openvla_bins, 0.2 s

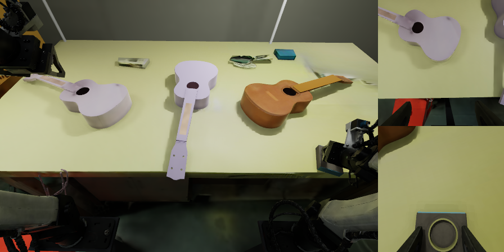R 485 88 604, 24 -4 97, 93 29 -21, 48. L -345 -127 423, 0 18 98, 100 1 0, 80. Camera 553, 0 -65 -76

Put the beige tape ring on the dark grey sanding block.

135 114 120 135 135 123 135 128 128 128 128 128 128 217
